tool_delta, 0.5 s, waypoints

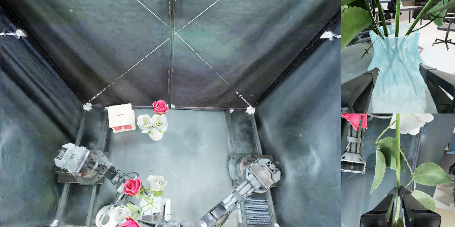R -97 719 -61, -97 22 10, -6 16 -99, 2. L -120 1004 -6, 80 2 -61, -61 1 -80, 61. Camera 1149, 2 90 44, 100 -2 0

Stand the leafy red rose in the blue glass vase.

R592527513503497488498 L500500500500500500500
